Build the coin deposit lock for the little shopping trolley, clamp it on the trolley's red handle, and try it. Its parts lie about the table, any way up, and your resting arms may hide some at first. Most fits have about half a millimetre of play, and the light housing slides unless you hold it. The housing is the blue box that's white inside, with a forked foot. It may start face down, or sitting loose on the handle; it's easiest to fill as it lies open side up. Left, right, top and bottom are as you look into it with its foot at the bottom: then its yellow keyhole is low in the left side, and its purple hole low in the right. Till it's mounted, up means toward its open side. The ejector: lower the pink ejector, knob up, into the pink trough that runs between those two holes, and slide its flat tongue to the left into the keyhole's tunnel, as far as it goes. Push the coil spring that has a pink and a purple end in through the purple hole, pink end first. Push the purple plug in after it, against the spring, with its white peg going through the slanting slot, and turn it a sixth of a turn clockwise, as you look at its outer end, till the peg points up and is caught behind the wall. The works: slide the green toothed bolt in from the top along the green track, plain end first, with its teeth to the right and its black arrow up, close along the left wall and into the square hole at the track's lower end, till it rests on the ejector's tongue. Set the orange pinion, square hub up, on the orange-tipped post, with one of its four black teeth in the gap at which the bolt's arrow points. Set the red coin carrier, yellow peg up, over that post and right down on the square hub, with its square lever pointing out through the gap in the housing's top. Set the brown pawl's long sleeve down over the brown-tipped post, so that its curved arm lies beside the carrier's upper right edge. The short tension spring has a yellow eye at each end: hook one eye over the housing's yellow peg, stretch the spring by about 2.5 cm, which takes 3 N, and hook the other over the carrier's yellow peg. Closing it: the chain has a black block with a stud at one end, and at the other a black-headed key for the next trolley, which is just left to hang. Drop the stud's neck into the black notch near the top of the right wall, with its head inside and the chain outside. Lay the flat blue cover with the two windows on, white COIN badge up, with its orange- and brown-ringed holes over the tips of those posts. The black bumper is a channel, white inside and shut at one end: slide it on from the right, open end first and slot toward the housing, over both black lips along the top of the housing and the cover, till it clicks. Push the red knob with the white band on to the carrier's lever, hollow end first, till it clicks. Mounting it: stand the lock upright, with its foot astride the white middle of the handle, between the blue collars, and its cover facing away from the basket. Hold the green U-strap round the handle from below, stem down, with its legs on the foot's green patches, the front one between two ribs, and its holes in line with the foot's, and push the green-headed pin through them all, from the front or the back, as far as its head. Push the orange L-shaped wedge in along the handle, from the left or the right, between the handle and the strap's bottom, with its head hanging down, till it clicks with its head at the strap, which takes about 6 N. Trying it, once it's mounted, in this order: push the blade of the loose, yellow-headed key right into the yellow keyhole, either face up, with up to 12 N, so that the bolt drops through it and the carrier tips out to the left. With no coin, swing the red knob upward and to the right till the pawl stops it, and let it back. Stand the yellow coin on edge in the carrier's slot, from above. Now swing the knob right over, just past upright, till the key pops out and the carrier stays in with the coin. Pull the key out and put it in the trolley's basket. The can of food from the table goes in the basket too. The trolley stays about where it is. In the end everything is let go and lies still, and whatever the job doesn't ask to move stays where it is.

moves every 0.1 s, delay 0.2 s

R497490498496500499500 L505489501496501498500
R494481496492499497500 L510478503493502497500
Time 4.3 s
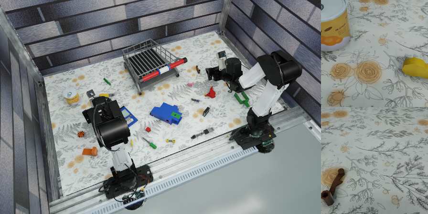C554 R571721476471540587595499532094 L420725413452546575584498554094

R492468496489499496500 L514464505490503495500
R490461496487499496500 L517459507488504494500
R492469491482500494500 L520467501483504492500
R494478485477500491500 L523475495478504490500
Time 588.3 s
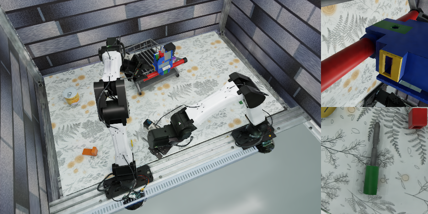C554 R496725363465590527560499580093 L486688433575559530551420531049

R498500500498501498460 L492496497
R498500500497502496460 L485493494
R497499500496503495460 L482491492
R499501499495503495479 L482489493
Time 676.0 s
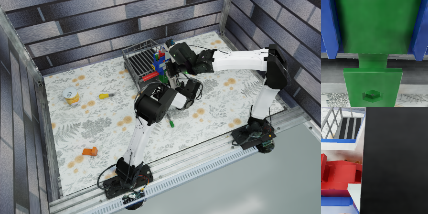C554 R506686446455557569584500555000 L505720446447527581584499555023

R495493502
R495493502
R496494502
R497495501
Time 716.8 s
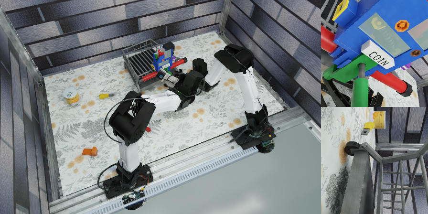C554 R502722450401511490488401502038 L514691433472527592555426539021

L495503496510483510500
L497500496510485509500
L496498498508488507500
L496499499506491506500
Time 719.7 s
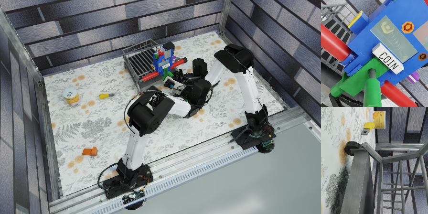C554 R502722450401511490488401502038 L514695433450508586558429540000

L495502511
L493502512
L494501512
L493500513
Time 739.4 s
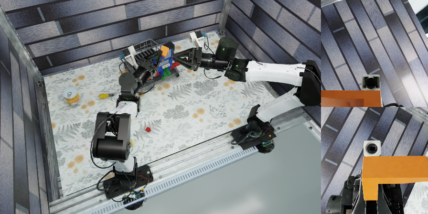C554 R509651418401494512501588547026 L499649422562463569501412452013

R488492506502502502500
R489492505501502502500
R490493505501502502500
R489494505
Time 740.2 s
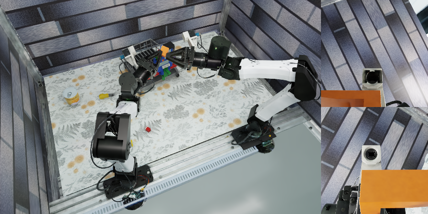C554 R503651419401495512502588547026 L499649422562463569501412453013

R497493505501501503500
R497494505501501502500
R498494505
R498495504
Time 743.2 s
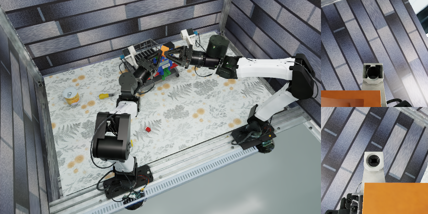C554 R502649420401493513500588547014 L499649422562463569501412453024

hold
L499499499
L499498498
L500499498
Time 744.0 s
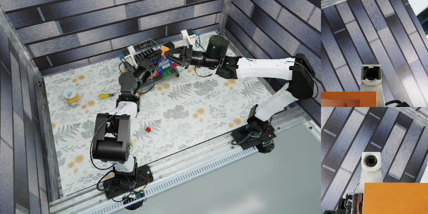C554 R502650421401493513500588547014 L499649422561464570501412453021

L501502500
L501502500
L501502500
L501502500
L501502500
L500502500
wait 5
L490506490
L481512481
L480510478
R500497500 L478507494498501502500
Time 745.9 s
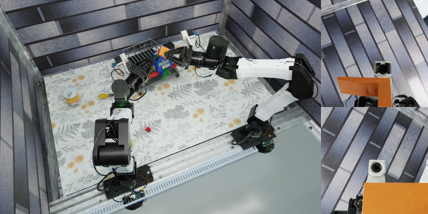C554 R502650421401493513501588547014 L489655421560470574506409458021

R539513488503505496500 L489518530484504507500
R527513492501504495500 L493516521487503505500
R522525495502507491500 L492519521486503506500
R520539498502510487500 L491522523484503506500
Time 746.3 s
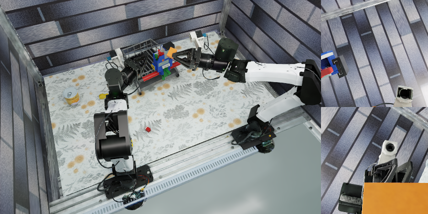C554 R512648417402490516500586551014 L484659429562483577510405470021

R523548497502511485500 L488520525484502507500
R522549498505514483500 L487525527481503508500
R519550501507516482500 L487532527478504508500
R511543504505513484500 L491526520482504506500
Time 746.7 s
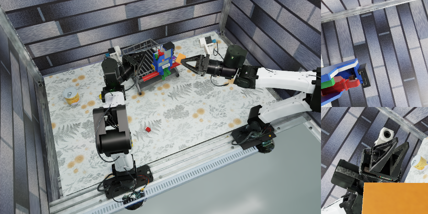C554 R520656415403497525511583554014 L481663436563497577515402484021

R508547508506514482500 L492531516480505505500
R507548509508516481500 L493533514478506505500
R504553506510516479500 L491533517476507505500
R503555507512517478500 L491535515474508505500
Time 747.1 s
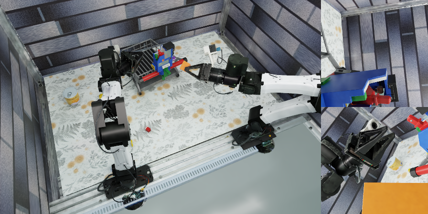C554 R523667414407507536528577558014 L478671443565516574521402502021

R500553512513518477500 L494538507472509503500
R497551513514518477500 L497538502471509501500
R494545514515517479500 L501537496470510499500
R492541514515516480500 L503535493470510498500
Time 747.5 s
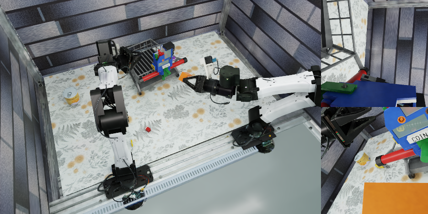C554 R522682414415521549551561561014 L476679450568536565528407523021

R488538515516515481500 L506532488470510496500
R484535515516514481500 L510529483470510494500
R478529515516513483500 L520526475471510492500
R472521516516512485500 L528522471471510490500
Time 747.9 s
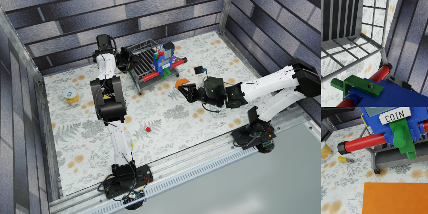C554 R518698417428532562570537561014 L475688451571551548531415544021

R478509513512509491500 L527515473478508491500
R476507513511508491500 L520507482485505492500
R472508513511507491500 L510501489492503494500
R466513513510507490500 L504498495495501495500
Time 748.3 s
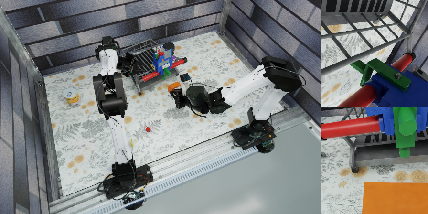C554 R510705421438532572579519559014 L482693444576556531531425559021

R465515516509506490500 L503498497496501495500
R466512518507506491500 L503498498497501495500
R467508519506505493500 L503498499497501495500
R474506522504504494500 L503498499498501496500
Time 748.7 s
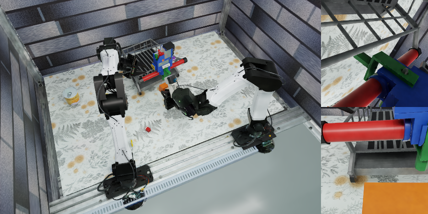C554 R497708424444531577582507557014 L482693443577556530530426560021

R483508523503503495500 L502499500498500497500
R489509522502503495500 L501500499
R491510515501501496500
R491509511500500496500
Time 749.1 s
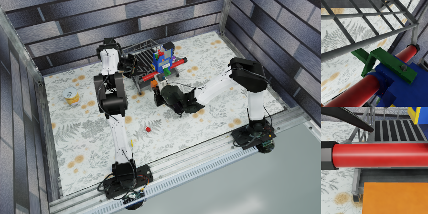C554 R490708430447529580584503554014 L483693443579554528528426561021

R490508512
R489507514
R489506516
R488505517
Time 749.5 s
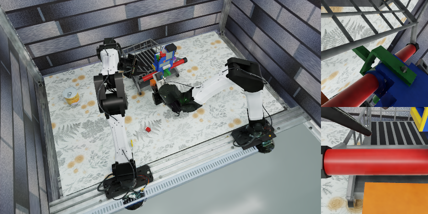C554 R489708431449529581585500553014 L483693443580554528528426561021

R487505519
R486505520
R487504518
R489504517
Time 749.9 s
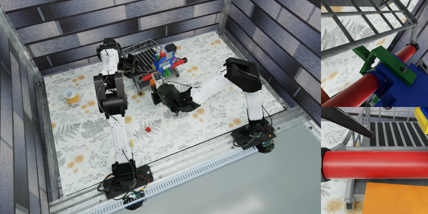C554 R488709432450529582585499552015 L483693443580554528528426562021

R490504516498498500500
R490504516498498500500
R490504515498498500500
R490504515498498500500
R490504516498498501500
R490504516498498501500
R492503512
R494503510499498500500
R495502508
R497502506499499500500
R499501503500500500500
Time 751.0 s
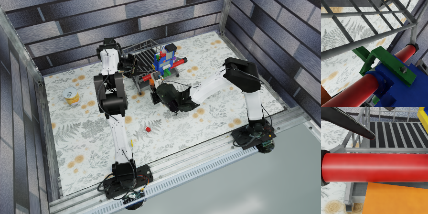C554 R488709433450529582585498552015 L483693443580554528528426562021

R500501501
hold
R500502501
R500501501
R500501501
R500502501
R500502501
R499501501
R499501501
hold
R499502501
R501502499
R502503497500500501500
R503506496
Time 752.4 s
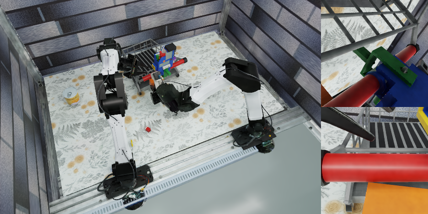C554 R488709433450529582585498552015 L483693443579554528528427562021

R503509496
R503511496499500498500
R502510497
R502510497
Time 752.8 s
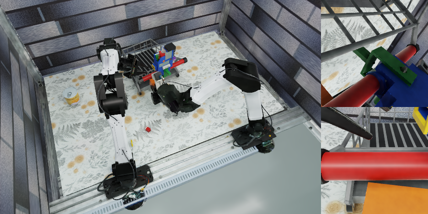C554 R489709433449528582585500553015 L483693443579554528528427562021

R502510497
R502510497
R502510497
R502510498
R503510499
R503509499
R502508499
R501505500
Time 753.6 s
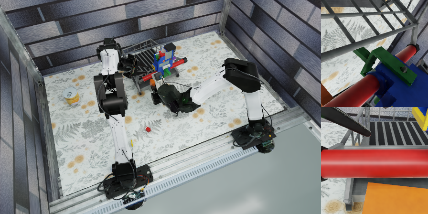C554 R489710433450529582585499552015 L483693443579554528528427562021

hold
hold
hold
hold
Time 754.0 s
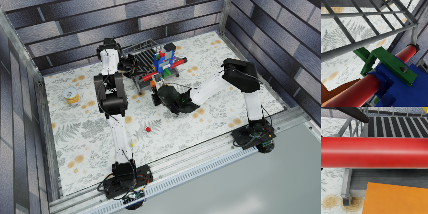C554 R489712433450530581585498552015 L483693443579554528528427562021

R495498500500495501500
R491497501500489502500
R490498503500486502500
R490495505500485502500
R491491509501488503500
R491488508501491503500
R491486507501493504500
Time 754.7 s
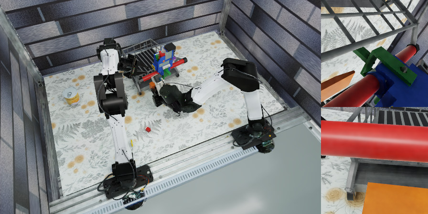C554 R488715434443533575579498561015 L483693443579554528528427562021

R492486507501495504500
R492485508502497504500
R493484509502499504500
R492484507502499504500
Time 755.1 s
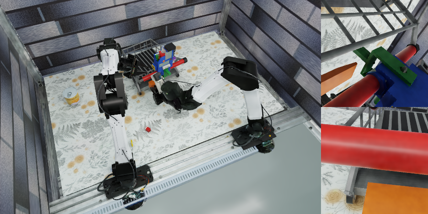C554 R488715436440533573577498564015 L483693443579554528528427562021

R492484505502498504500
R492485504502498504500
R493486504501498504500
R493485504501499504500
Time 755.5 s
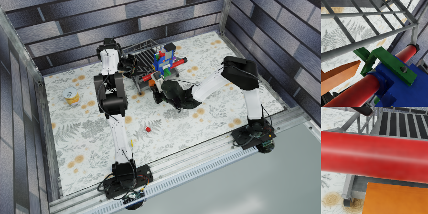C554 R488715437440533573577498564015 L483693443579554528528427562021

R493485504501499504500
R493486503502499504500
R496490501501499503500
R498494500
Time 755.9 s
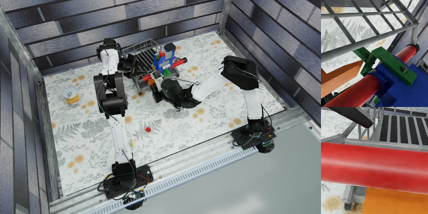C554 R486713437439532573576499564015 L483693443579554528528427562021

R499496500
R499496500
R500496501
R500497501
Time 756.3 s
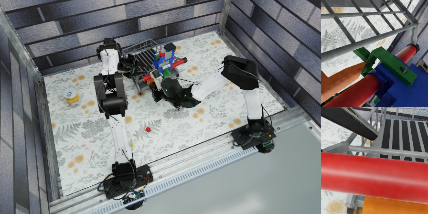C554 R486712438438530572576500565015 L483693443579554528528427562021

R500497500
R500498500
R500498500
R500498500
hold
R500498500
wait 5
R502496501502501502500
R504494503504502503500
R506496504504502502500
R510502504503502500500
R510503504503502499500
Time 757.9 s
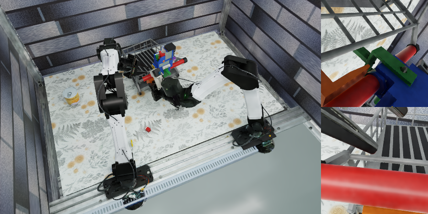C554 R485710438437528573576501565015 L483693443579554528528427562021

R509503504502502499500
R507503503
R507503502
R507503502
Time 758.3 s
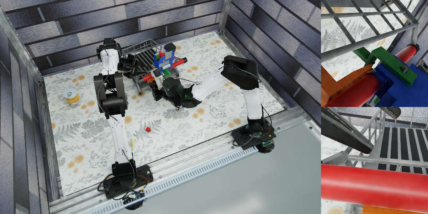C554 R486710438437527573576500565015 L483693443579554528528427562021

R507503503
R506502502
R504502502
R503502501
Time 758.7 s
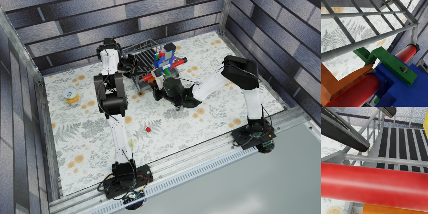C554 R487710439438526574576500565015 L483693443579554528528427562021

R502502500
R501502500
hold
hold
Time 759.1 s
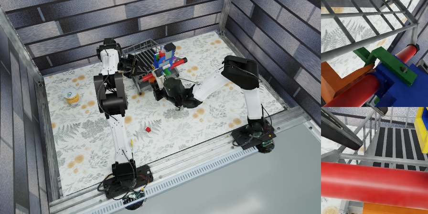C554 R488710439439526574577499564015 L483693443579554528528427562021

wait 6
R498502498500499500500
R497502497499497500500
R499502498
R502502500
R502501500
R503499501
R503497501
R502497501
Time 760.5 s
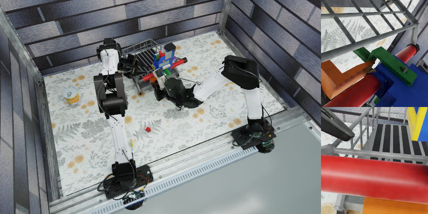C554 R489712440439527574577499564015 L483693443579554528528427562021

R502498502
R502498502500498501500
R504498501
R506498503
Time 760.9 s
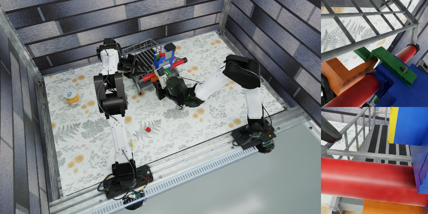C554 R491711441438527574577499564014 L483693443579554528528427562021

R507499504
R505500504500499500500
R504501503
R504501502500499499500
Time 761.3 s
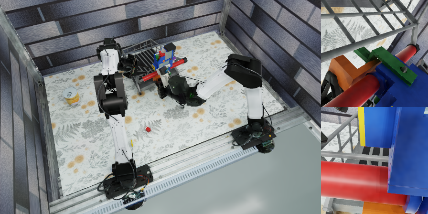C554 R493710443439526575578499563014 L483693443579554528528427562021

R506501503
R504502502
R503501501
R503501502
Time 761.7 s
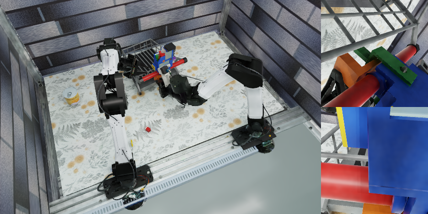C554 R494710443439526575577499564014 L483693443579554528528427562021

R502501502
R503501502
R502501502
R502501502
R502501502
R502501502
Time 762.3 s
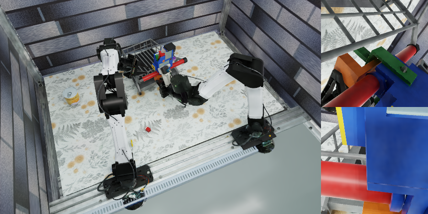C554 R494710443438526574577499564014 L483693443579554528528427562021

R502501502
R502501502
R501501501
R501501501
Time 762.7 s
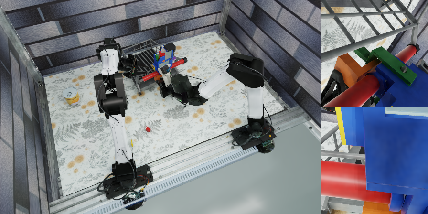C554 R495710443438526574576499564014 L483693443579554528528427562021

R501501501
R501501501
R501501501
R501501501
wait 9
R501501501500501500514
R501501501500501500506
hold
R498501497
R498501497
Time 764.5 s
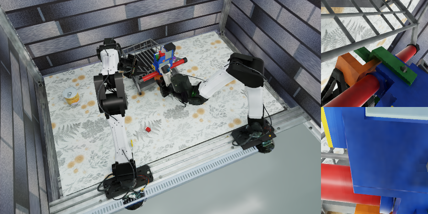C554 R495710444440526575578498563021 L483693443579554528528427562021

R498501497
R498501497
R498501497
R498501497
R498501498
R498501498
R498501498
R498501498
R499501499
hold
R502500495 L487494495
R506498491 L474489489
R509497489 L465484486
R520494483 L472487490
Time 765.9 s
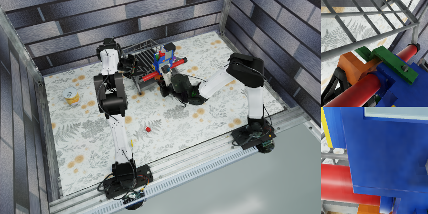C554 R496711444440527575578499563021 L481693442579554528528427562021

R528489478502500502500 L488494492
R526487480502501503500 L501502495498503498500
R526488488505504507500 L505503497498503497500
R522488494508506510500 L504503500498502498500
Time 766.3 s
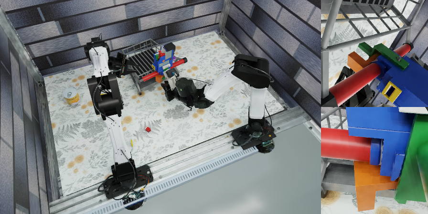C554 R504712438441529575578496563021 L472688440578555531529426561021

R519490497507505510500 L504502501498501497500
R503487502507504509500 L503502502
R490487507506502508500 L503500501
R484491507505501505500
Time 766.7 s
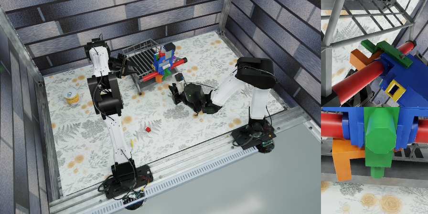C554 R511711437444521581582498557021 L473689439579554529528426561021

R483491507504500504500
R484489506503500505500
R486490506503500504500
R487493506503500503500
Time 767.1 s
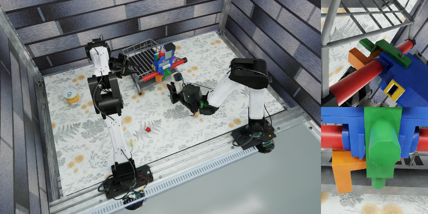C554 R508711438445517582583499556021 L473689440580553529528426561021

R487495507503500502500
R488495507503500502500
R491494505
R493494503
